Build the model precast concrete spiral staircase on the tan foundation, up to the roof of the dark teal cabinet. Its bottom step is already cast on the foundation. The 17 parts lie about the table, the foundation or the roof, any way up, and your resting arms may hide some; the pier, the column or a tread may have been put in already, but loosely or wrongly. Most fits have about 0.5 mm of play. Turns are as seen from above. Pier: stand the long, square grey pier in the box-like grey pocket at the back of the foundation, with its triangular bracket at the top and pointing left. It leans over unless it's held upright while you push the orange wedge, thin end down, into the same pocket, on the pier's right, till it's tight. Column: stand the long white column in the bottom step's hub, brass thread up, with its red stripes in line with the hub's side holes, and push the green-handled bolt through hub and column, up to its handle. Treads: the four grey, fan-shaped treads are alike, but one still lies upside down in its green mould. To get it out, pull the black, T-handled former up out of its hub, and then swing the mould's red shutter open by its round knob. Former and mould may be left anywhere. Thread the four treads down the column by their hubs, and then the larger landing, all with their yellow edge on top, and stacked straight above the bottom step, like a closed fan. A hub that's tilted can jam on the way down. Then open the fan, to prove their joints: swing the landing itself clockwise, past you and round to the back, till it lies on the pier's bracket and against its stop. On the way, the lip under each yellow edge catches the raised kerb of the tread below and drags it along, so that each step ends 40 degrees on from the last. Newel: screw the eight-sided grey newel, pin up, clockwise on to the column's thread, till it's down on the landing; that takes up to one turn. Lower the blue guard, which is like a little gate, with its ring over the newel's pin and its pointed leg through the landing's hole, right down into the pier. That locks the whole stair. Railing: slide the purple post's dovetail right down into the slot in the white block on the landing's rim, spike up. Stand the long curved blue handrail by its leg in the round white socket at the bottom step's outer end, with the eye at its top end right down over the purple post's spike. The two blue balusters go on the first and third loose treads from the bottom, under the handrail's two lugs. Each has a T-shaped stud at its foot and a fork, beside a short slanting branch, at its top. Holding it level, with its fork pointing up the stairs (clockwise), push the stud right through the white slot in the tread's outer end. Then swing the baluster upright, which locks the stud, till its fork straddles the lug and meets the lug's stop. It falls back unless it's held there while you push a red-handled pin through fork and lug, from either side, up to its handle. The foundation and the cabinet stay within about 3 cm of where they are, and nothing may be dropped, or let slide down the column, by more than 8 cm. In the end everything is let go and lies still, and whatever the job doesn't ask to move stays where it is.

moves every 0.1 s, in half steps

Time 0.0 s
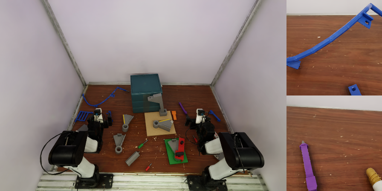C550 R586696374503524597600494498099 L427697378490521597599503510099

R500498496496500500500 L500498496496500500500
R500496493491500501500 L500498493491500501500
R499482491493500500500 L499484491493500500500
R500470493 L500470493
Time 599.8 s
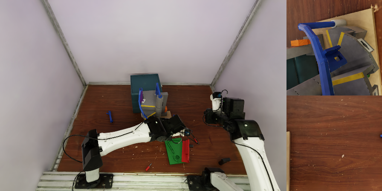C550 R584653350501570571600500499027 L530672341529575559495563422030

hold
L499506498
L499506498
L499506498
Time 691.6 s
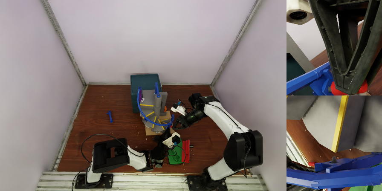C550 R541679339431571487560566545011 L536680342541498591581547465000

R497500511
R497500511
R497500511
R497500511
R497500511
R498500513
R498496513512500509491
R498492513521498515491
R494492518515496509491
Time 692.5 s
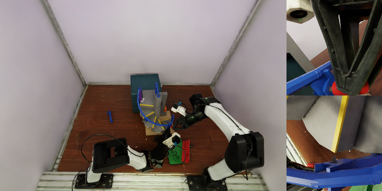C550 R541679339429570490559566547011 L536680342541498591581548465000

R487488524507492503491
R483486529507500503491
R484484535510512505491
R485484533522514512491
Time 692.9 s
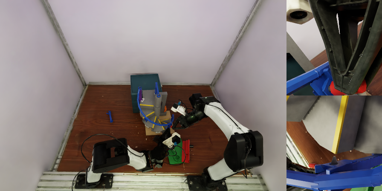C550 R540679339430570489560567545011 L536680342541498591581548465000

R486484530530514519491
R490486525531504521491
R491488520528492523491
R492486517519482519491
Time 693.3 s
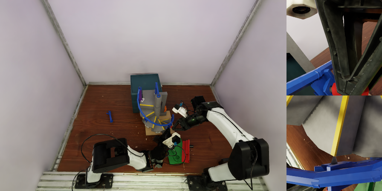C550 R540680339427568497559565548011 L535680342541498591581548465000

R493486516514474515491
R490484518506476506491
R489482521498478497491
R488480519496490493491
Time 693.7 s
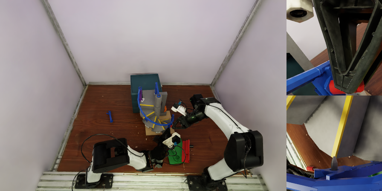C550 R540679341427568489555567550011 L535680342541498591581548465000

R486480527498502492491
R483480529506512499491
R479480534513518506491
R482482532523518514491
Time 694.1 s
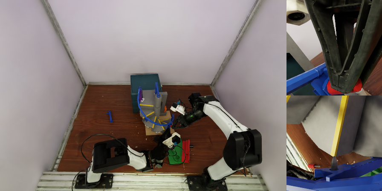C550 R540679340430571489560566545011 L535680342541498591581548465000

R484484531530516519491
R487488524531504523491
R489490521529492524491
R490490518519482519491
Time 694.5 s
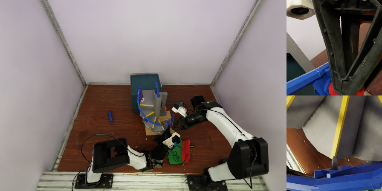C550 R540680340426568497558566548011 L535680342541498591581548465000

R491490515513474513491
R488486522506474506491
R485484526501478497491
R486484527506484499491
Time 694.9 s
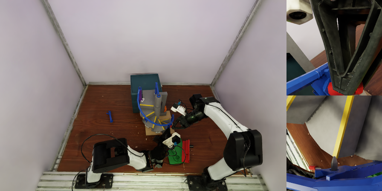C550 R540679340427568488555568548011 L535680342541498591581548465000

R487488524512498500491
R486492523515510505491
R487494517514508503491
R490496513512504504491
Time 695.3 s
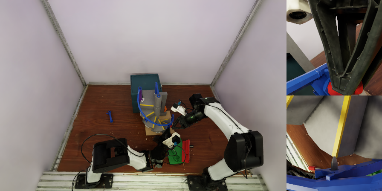C550 R540679340428569490558567546011 L535680342541498591581548465000

R492496510509498504491
R495498508507496503491
R498498504507498503491
R499498506507498503491
R499498506507498503491
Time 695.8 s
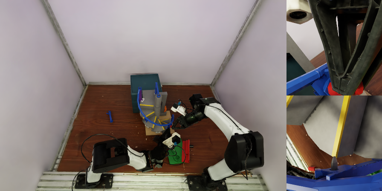C550 R540679340428569490558567546011 L535680342541498591581548465000

R499498506507498503491
R498498504507498503491
R498498504507498503491
R498498504506498501491
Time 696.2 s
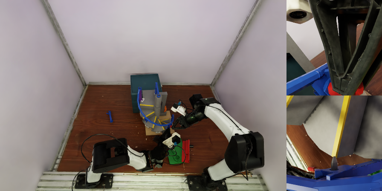C550 R540679340428569491558567547011 L535680342541498591581548465000

R498496504
R498498504
R499498506504498502525
R498498504504498502525
R498498501503498501519
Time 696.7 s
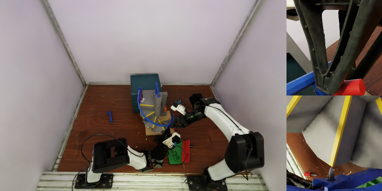C550 R539679343427568495557565551034 L536680342541498591581548465000

R502498487494498499500
R503500482492498498500
R503500482490498499500
R502500485493498500500
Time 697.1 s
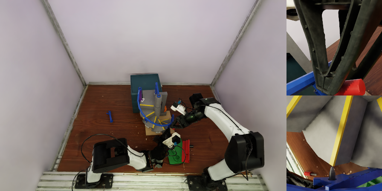C550 R539679342427568493557565550034 L536680342541498591581548465000

R501500490493500500500
R501498494
hold
hold
